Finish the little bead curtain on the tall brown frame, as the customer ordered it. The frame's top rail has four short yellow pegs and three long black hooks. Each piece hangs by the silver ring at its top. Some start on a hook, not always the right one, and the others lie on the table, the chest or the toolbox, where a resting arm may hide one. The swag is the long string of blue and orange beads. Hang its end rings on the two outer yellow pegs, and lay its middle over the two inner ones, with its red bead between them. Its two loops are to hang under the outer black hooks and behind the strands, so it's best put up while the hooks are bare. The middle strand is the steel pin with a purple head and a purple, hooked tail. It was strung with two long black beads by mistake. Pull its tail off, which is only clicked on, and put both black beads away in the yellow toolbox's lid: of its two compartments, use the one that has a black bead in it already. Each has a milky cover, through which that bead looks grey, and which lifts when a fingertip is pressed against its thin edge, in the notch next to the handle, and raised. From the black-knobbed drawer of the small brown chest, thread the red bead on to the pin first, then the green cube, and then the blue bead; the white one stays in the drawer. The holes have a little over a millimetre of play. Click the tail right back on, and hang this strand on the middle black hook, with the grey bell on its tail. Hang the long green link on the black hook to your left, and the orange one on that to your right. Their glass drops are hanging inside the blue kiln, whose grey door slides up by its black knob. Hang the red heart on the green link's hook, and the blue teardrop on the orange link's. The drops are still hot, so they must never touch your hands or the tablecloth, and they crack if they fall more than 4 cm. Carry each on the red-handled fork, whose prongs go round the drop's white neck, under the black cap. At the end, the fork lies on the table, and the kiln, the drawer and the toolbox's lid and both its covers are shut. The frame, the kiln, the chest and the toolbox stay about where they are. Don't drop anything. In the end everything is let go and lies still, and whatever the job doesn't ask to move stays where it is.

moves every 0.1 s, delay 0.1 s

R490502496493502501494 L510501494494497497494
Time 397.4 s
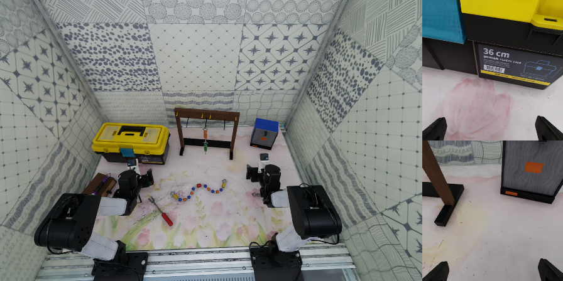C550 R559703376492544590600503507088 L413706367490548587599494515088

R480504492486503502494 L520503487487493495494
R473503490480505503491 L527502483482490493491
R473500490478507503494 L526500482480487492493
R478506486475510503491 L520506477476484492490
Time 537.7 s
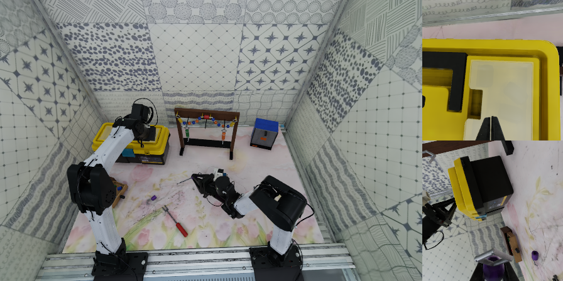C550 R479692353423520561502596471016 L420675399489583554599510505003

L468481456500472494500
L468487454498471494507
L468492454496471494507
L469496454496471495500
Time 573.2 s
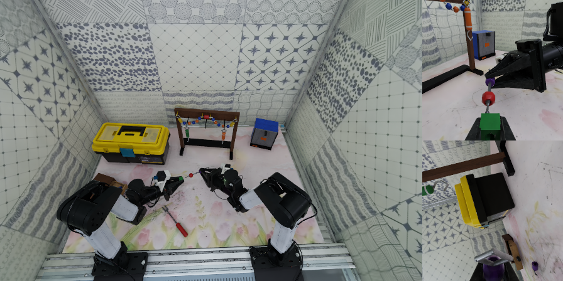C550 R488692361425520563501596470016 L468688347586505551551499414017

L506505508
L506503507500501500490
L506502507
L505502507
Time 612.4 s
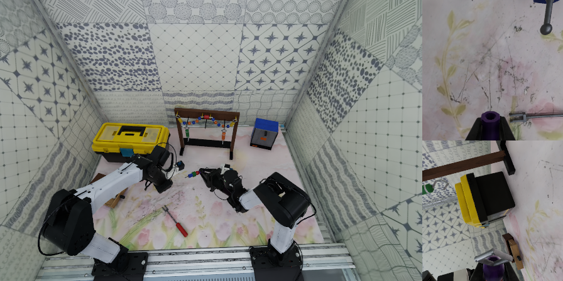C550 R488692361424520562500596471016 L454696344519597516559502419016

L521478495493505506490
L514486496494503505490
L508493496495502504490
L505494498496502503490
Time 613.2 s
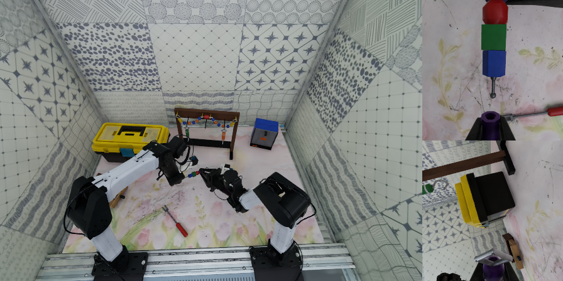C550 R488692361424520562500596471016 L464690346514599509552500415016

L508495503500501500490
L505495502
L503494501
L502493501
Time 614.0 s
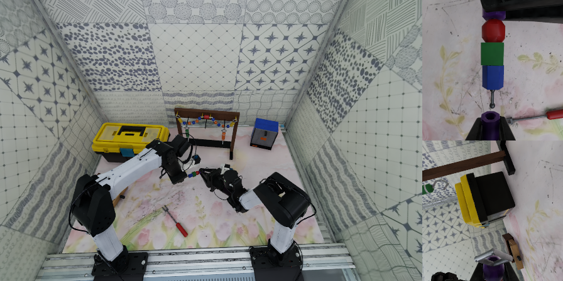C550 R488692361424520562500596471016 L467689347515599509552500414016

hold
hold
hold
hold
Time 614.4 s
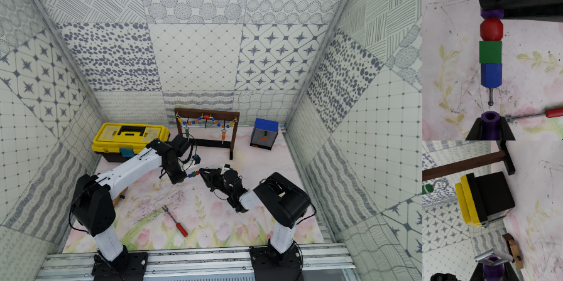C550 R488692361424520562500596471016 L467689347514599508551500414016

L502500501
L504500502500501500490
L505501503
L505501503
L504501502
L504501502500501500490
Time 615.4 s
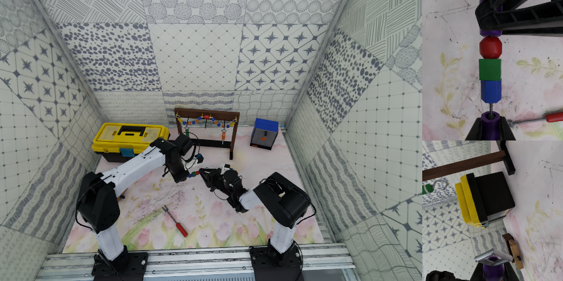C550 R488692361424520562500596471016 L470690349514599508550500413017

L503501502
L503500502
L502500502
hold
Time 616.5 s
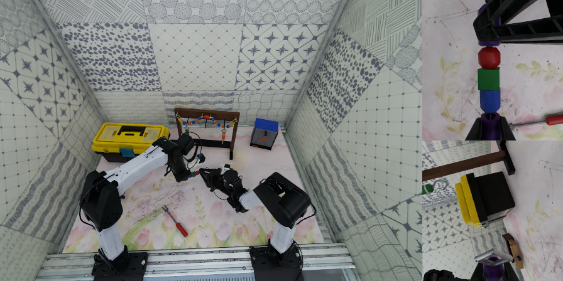C550 R488692361424520562501596470016 L471690350514599508549500413017

L506501502
L508501503501499499490
L509501503
L510500503
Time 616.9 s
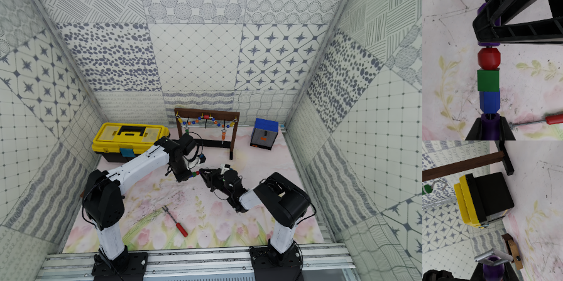C550 R488693361425520562501595470016 L471690350512599507550500413017

R500498500 L509500503
R500498500 L508500502
R499498499 L507500501
R499498499 L507500501
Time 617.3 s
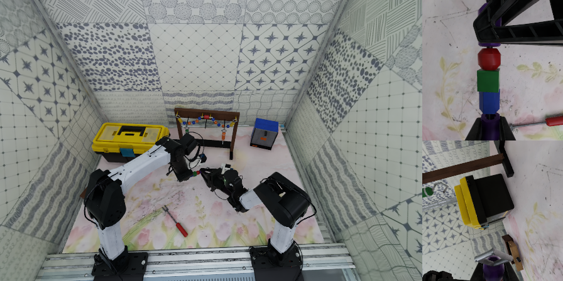C550 R488693361425520563501595470016 L472690350512599507550501414017

R499498499 L507500501
R499498499 L507500501
R499498499 L507500501
R500498499 L507500501
R499498499 L506500501
R499498499 L506500501
R499497500 L506499502
R499497500 L505499501
R499497500 L505499501
R498497499 L505499501
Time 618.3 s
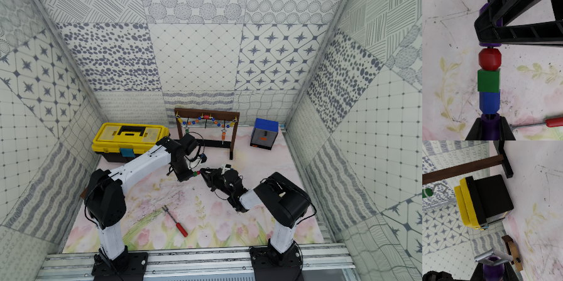C550 R489693361425521563501595470016 L472691350512599508550501414017

R498497499 L504499500
R498497499 L504499500
R498498499 L501500498
R498498499 L501500498
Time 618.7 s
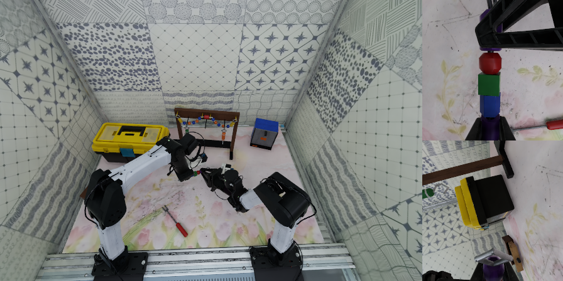C550 R489693362425520563501595470016 L473691351513599509550501414017

R498498499 L501500498
R498498499 L501500498
R498498499 L501500498
R499499499
R499499499
R499499499 L501500498
R499499499
R499498499
R499499499 L501500499499499499514
R499499499 L501500499499499499511
L501500499499499499508
R505501504 L487502501500498506500
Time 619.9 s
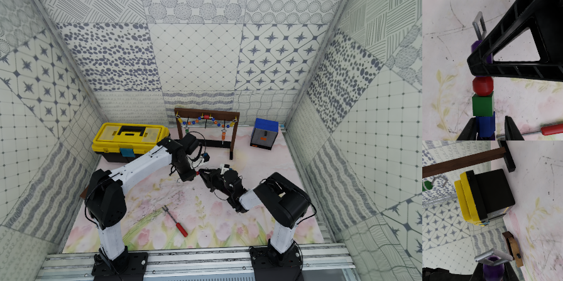C550 R487692360423519561501596471016 L477690351519598508549498413028

R507502506500504499490 L485503500499498507500
R506502506500504499490 L485502500500498506500
R506502506500503499490 L483489500500497506506
R505502504500503499490 L481475500500497506506
R504502503 L477468499502492505500
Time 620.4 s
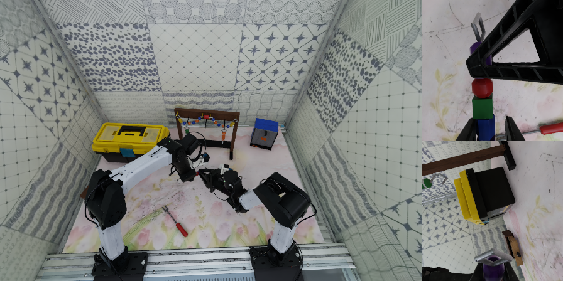C550 R487692360423519560501596471016 L476689350518598507549497413031

R503502503 L473465501505486503500
R503502502 L467474499505482504500
R502502501 L466477499506479503500
R501502501 L467484499506479503500
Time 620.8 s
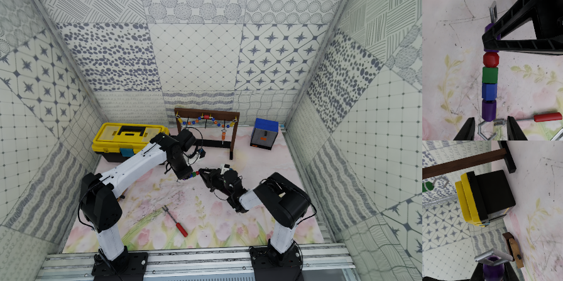C550 R487692360424519562500596471016 L472681349516598510558499419032

L469490500506479504500
R500497503502501492490 L468494502507478503500
R500493505504502485490 L467495503508476503500
R500488509506503480490 L465496503509474503500
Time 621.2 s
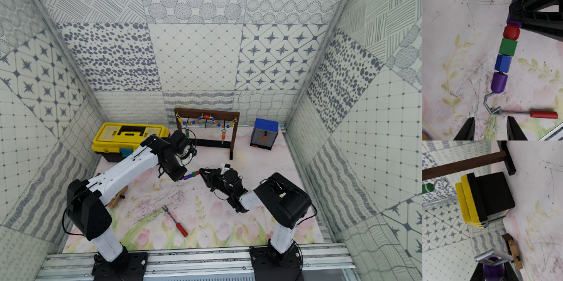C550 R488691361425520563503596472016 L464680346511598514572502431032

R500488511506503477490 L465496505511473502500
R500497509504504474490 L465498506512472502500
R501505506502504471490 L464499507512471502500
R502507505502504470490 L464500508512470502500
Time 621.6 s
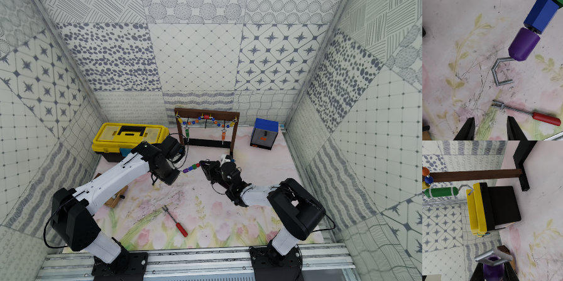C550 R488682366432525569518597483016 L456682344505598520586506450032

R503505506502504470490 L463501508512470502500
R504502506503504471490 L463502507512470502500
R504500506503504471490 L464502507512471502500
R504498506504504471490 L465501507513472503500
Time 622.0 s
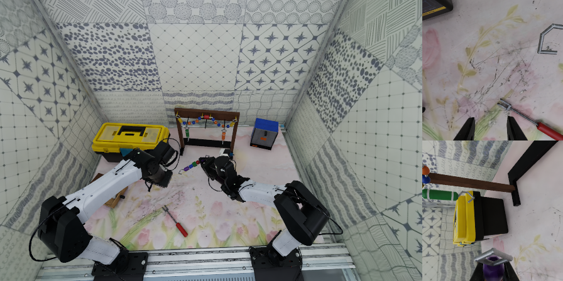C550 R488680369443535574540591488016 L446685343497597526596510474032

R505496506504505471490 L464501506513472503500
R505495506505505471490 L463501506513472503500
R506496506504505472490 L462501505512471503500
R506497506504505471490 L462502505512471503500
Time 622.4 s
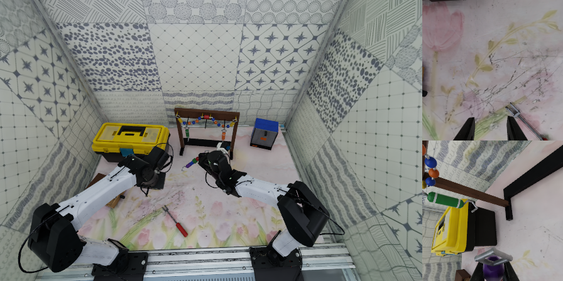C550 R489675372455541580560580493016 L438688341489595530599512500032

R506499507504505471490 L463502505512472504500
R505501507504505470490 L462502504512471504500
R505505507503505470490 L461502503512471504500
R505505507502505469490 L460502503512471505500
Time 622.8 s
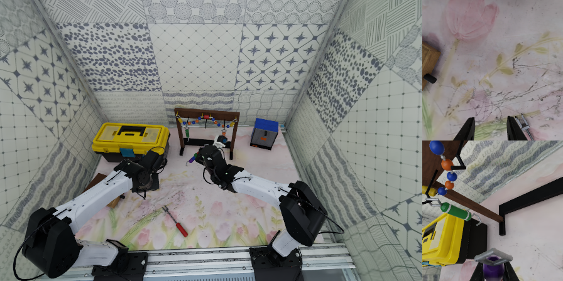C550 R490669375468541586576565497016 L429691340480593531596513526032

R505503508503506470490 L460503502512471505500
R505501508503506470490 L462503502512471505500
R505501507504506470490 L462504501512471505500
R505500508504506469490 L463505501512472505500
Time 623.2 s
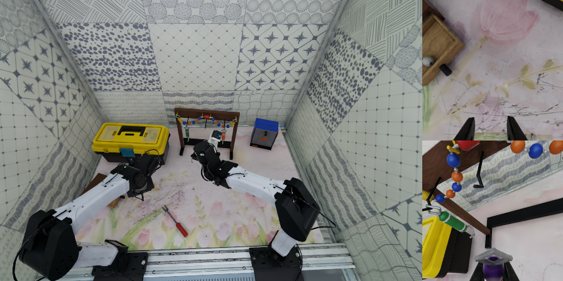C550 R490665379483540590589546497016 L420695339470591529585512551032

R505499508504506469490 L463505501512472506500
R504498510504506470490 L465505501511474506500
R504497511504505471490 L467506501511475506500
R504499512503505474490 L470508500510476506500
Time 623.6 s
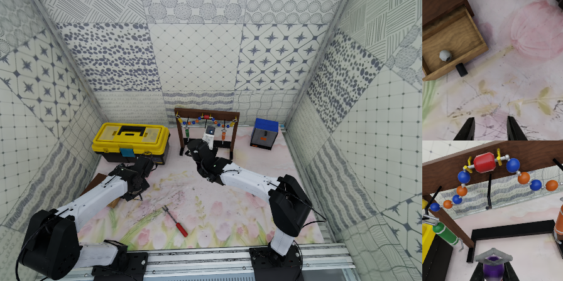C550 R492661383497535594597523495016 L413698338462589527570508571032

R504500512502504478490 L472510500508477506500
R502503515501503484490 L473512500507478507500
R502504517500502490490 L474512500507479507500
R500505517499502494490 L476510498507481507500
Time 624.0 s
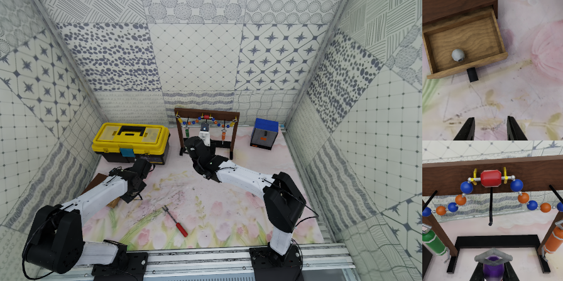C550 R492659386505531595600505493016 L407703337457587523553505584032

R501506513499502496490 L480504499506486507500
R499507508499501497490 L481502500505488507500
R497509504498500497490 L482502500504489507500
R496510503 L481504498503490507500
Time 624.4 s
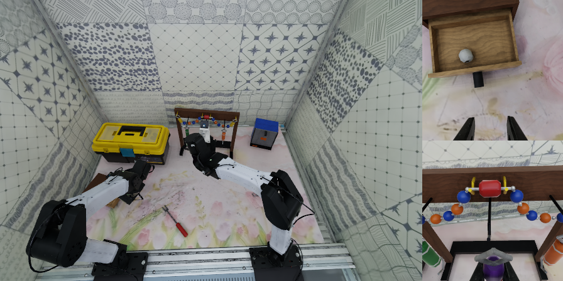C550 R493658389507530595600502492016 L405706337454586520542501591032

R496510503 L481505497503490507500
R496510503 L481504497503490507500
R497509502 L481504497503490507500
R499506501 L483502497502492507500
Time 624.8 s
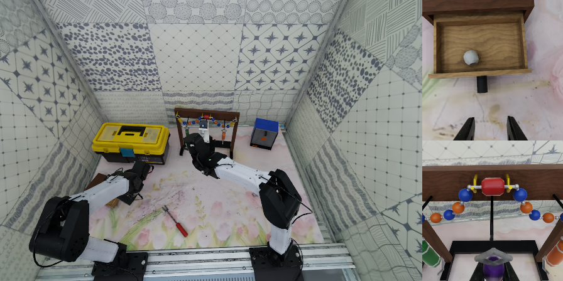C550 R493659390507530595600501492016 L403708337452586518534499594032

R500503500 L485499497501495507500
L487498497501496507500
L487497497500497507500
L487497497500498508500
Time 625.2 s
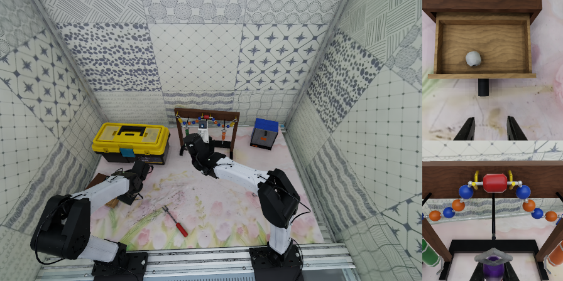C550 R492660390507531595600500492017 L402709337451586517530498595032

L487497497500498508500
L489497497500498507500
L492498498500499505500
L495498499
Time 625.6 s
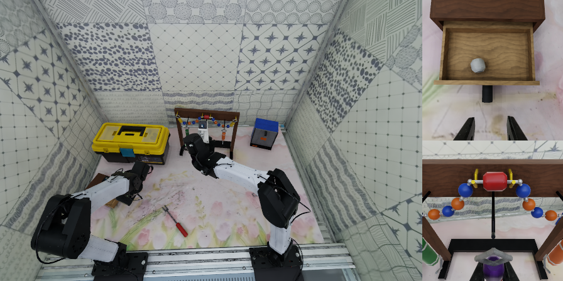C550 R492661390507531595600500492017 L400709337447583517529499596032

L497499498
hold
hold
hold
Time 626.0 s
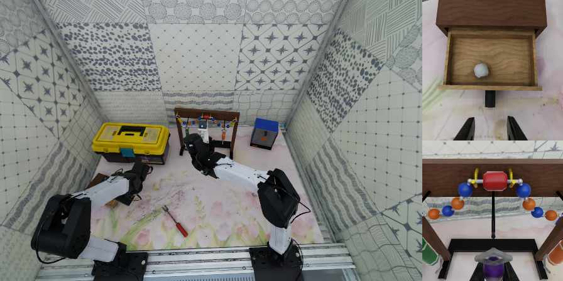C550 R492661390507532595600500492017 L399709336445582517528500596032

hold
R500500502 L495509502
R501501505500501500490 L489518503499502499500
R501500507501502501490 L486524506
R502499508 L489524509500503499500
R503499507 L495516513502504498500
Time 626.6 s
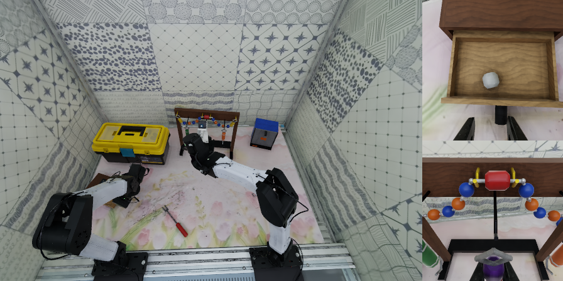C550 R492661391508532595600499492017 L394714335444582513527503596032

R503497507 L500509511503504498500
R503496508501502501490 L503505508502503498500
R502496509 L505503507502502497500
R502498509501502501490 L505502506501502497500
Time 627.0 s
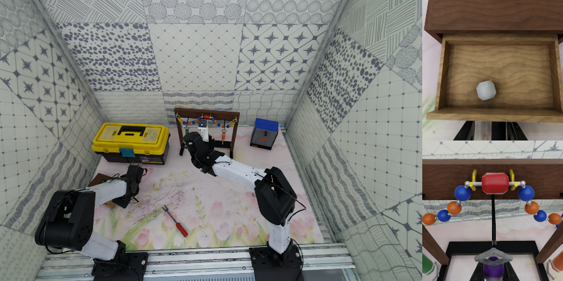C550 R492661393509531595600500490017 L392716336444581515528502596032

R502500506 L505502505501502497493
R503500503 L505503505501502497493
R502499502 L504502504501501498486
R502498501 L503502503500501498486
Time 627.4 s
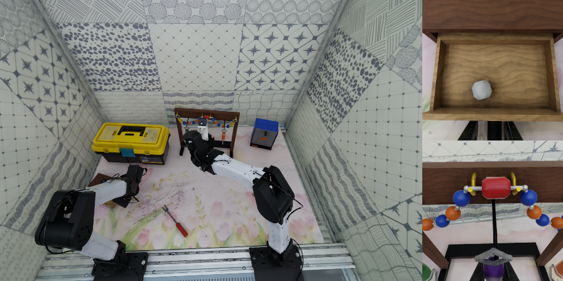C550 R492661395510531595599500489016 L393716337445582517529501596024

R502498501 L502501501500501499487
R502498501 L501500500500500500491
R502498501 L501500500500500500492
R502498501 L501500500500500500495
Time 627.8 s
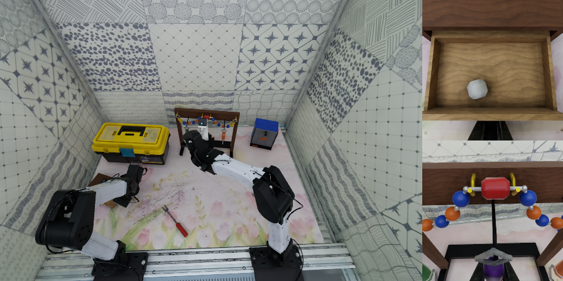C550 R493661395510531595599500489016 L393717338445582517530500595013

L501500500500500500495
R500502502
R500504504
R500504504
R500506504499501500490
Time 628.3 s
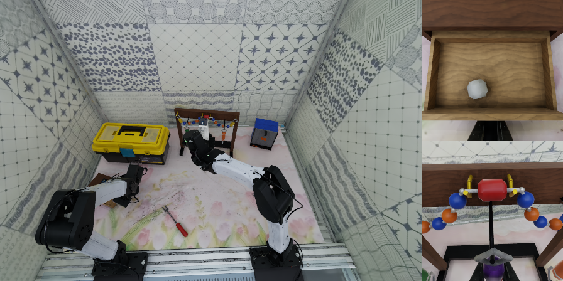C550 R493661395511531594599500488016 L393717338445582517530500595013

R499506505
R498507504499500499490
R500510503
R500509502
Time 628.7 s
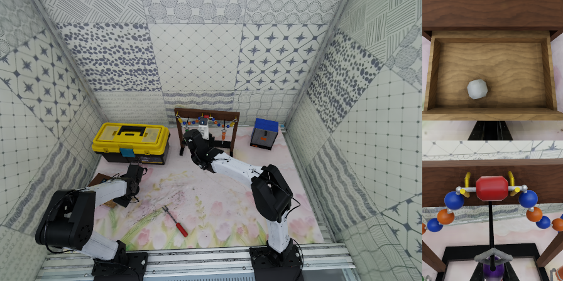C550 R493663397512531594599500488016 L393717338445582517530500595013

R499506501
R499505500
R499504500
R499504500
R499504500
R499504500
R499504500
R499504500
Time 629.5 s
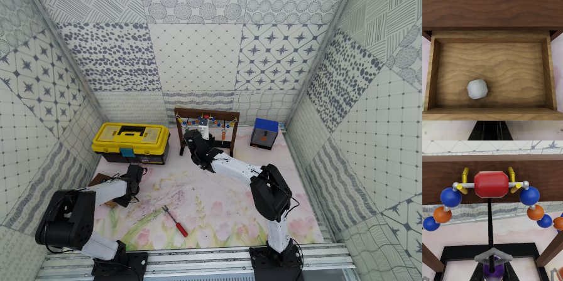C550 R493664397512532594599500487016 L393717338445582517530500595013

R499503499
R499503499
R500503499
R500503499
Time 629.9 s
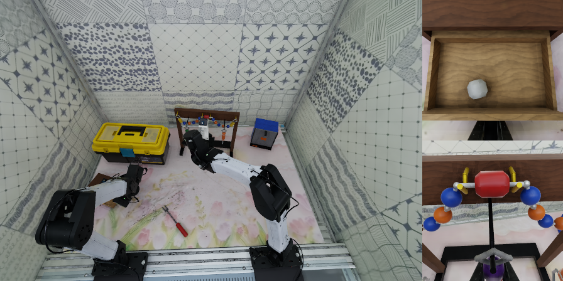C550 R493664397512531594599500487016 L393717338445582517530500595013

R500502499
hold
hold
hold
R499500500500500500514 L488500503
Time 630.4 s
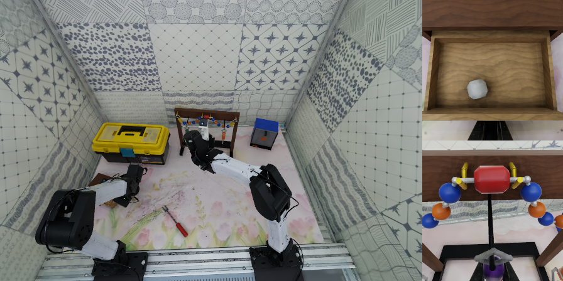C550 R494665397512532594599499487016 L393717338445582517530500595013

R499500500500500500513 L477500508
R496496486499500500517 L467500512
R493492472499499500507 L462500514
R496492473 L473500510
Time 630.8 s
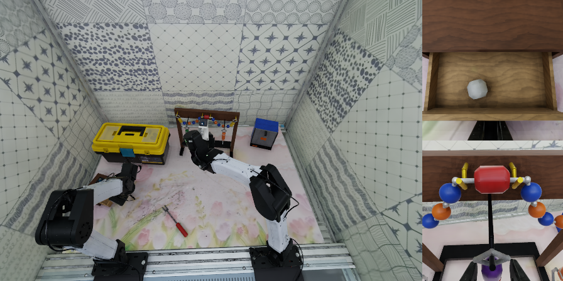C550 R493665396512532594599498488033 L387717339445582517529500596013

R504491469497497499500 L477500510
R514489471495496498500 L479500510
R525496473491493495500 L479500510
R527502475488489493500 L482500509
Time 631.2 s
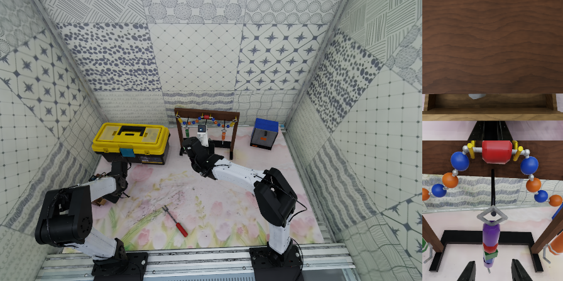C550 R494667388510536593599494492035 L379717342445582516528500596013

R526510477485485491500 L489500507
R528516478483484490500 L494500505
R526517478482483489500 L497500504
R524518475482482489500 L497500504
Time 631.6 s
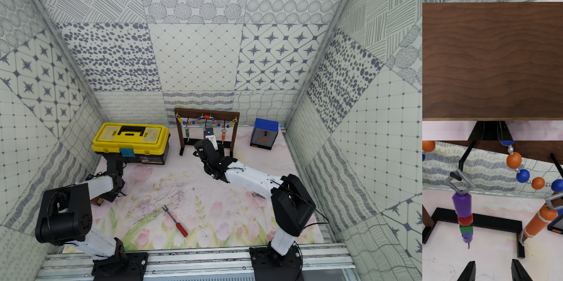C550 R503671382503548588599485505035 L376717343445582516528500596013

R523518474481481489500 L497500503
R523519473481481489500 L497500503
R523519473481480489500 L498500503
R524520472481480489500 L500500502
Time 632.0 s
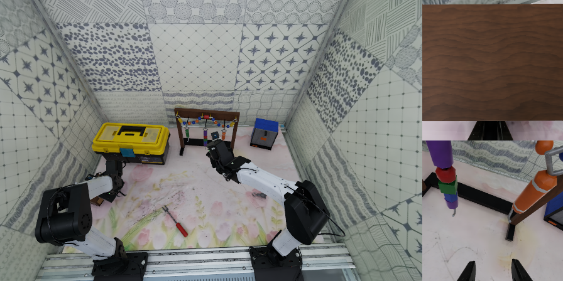C550 R512677377497562578595477523035 L375717343445582516529500596013

R524521471481480489500
R524520470481480489500
R523520469481480489500
R524520468481480489500
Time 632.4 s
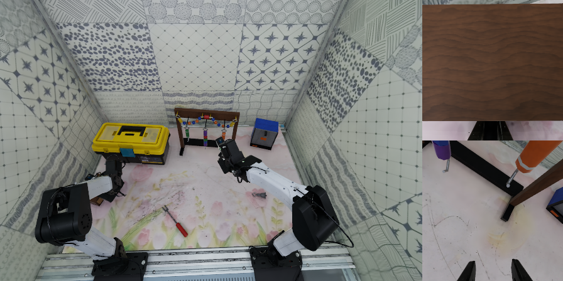C550 R521683371493575566586472542035 L375717343445582516529500596013

R525520468480480489500
R525520467480480489500
R525520466480480489500
R524520466480480490500
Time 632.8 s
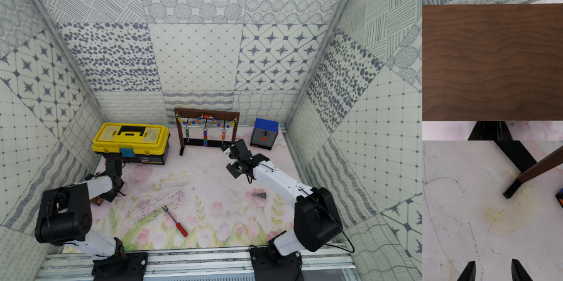C550 R530690366494586551575470559035 L375717343446582516530501596013

R525521465479480490500
R526522465479480490500
R526523464478480489500
R526526463477480489500
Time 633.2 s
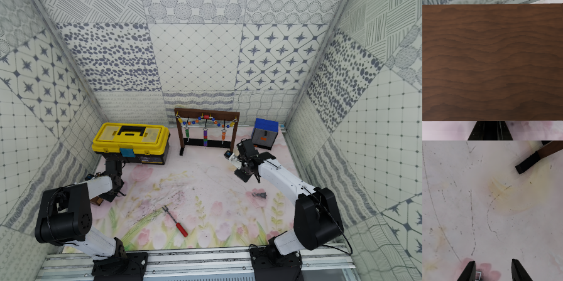C550 R539695360497593537561472574035 L375717343446582516530501595013

R527527462476480489500
R527526462476481489500
R518517469481486493500
R517515470482487493500
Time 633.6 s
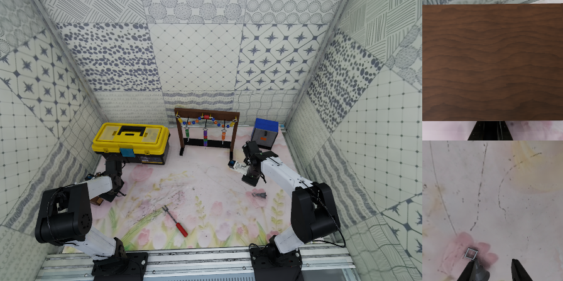C550 R547702354503598521545480587035 L375717343446582517530501595013

R517513471483488493500
R519514471483488493500
R515511474486491494500
R513509476487493495500
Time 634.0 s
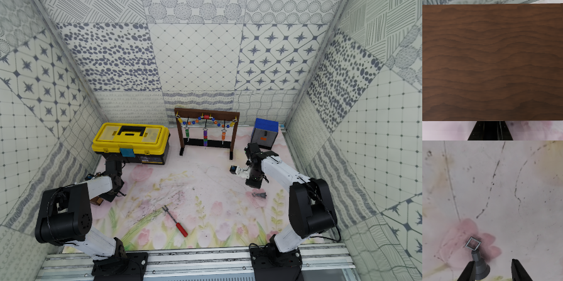C550 R551705351507599512534486593035 L375717343446582517530501595013

R512507477488494495500
R513507478488494495500
R513507477488495495500
R512506477488495496500
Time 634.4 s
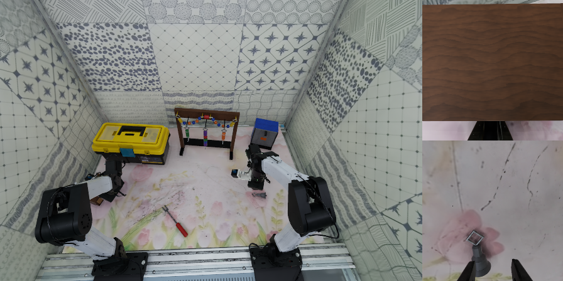C550 R554707349510599508528489595035 L375717343446582517530501595013

R511506477488496496500
R511506477487496496500
R509505478488497496500
R508503479489498497500
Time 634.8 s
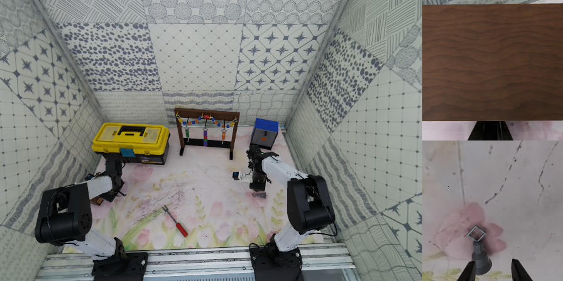C550 R556709348513599504524493597035 L375717343446582517530501595013

R506501481491499498500
R505500482492499498500
R504500482492499499500
R504500482492500499500
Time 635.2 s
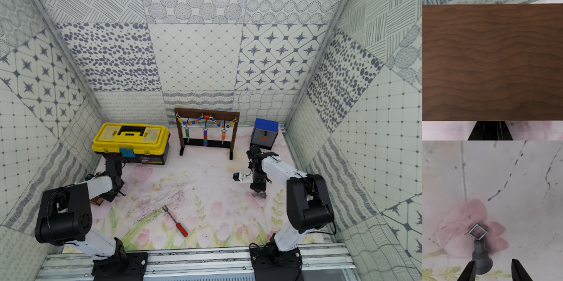C550 R557710347514599503522494597035 L375717343446582517530501595013

R503500483493500499500
R502500487494500499500
R501500491496500500500
R500499496
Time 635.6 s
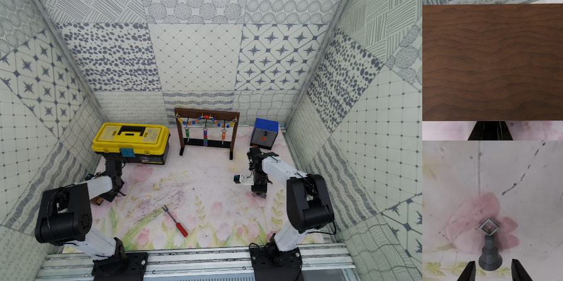C550 R558710343515599497522499598035 L375717343446582517530501595013

hold
hold
hold
R500499502
